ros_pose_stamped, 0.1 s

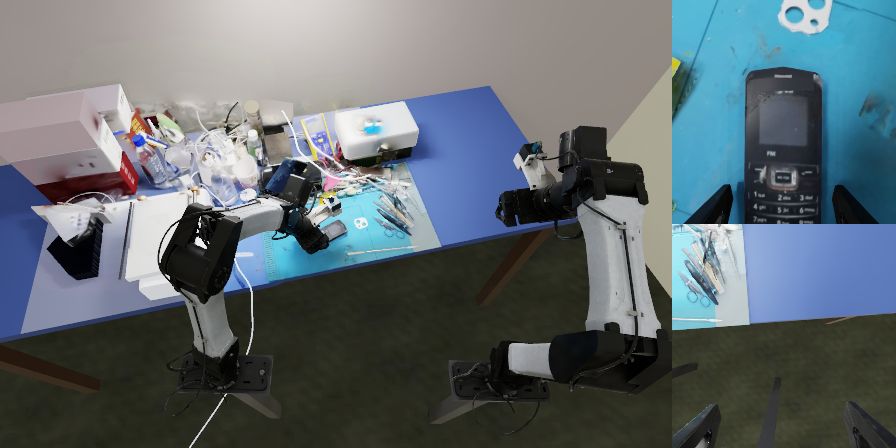R 279 -320 269, 42 9 -90, 18 -98 -2, 84. L 358 113 25, 25 -37 -89, -83 -56 -1, 66. Camera -173 27 910, 54 4 -84, 3 -100 -2
right_pose: {position: {x: 0.2794, y: -0.3201, z: 0.2688}, orientation: {x: -0.971, y: -0.085, z: -0.221, w: 0.029}}
right_gripper: {position: 0.0842}
left_pose: {position: {x: 0.3578, y: 0.1135, z: 0.0247}, orientation: {x: 0.859, y: -0.458, z: 0.204, w: 0.106}}
left_gripper: {position: 0.0663}

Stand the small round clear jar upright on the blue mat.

right_pose: {position: {x: 0.2900, y: -0.2916, z: 0.2546}, orientation: {x: -0.952, y: -0.172, z: -0.247, w: 0.050}}
right_gripper: {position: 0.0771}
left_pose: {position: {x: 0.3570, y: 0.1146, z: 0.0425}, orientation: {x: 0.862, y: -0.454, z: 0.202, w: 0.104}}
left_gripper: {position: 0.0664}
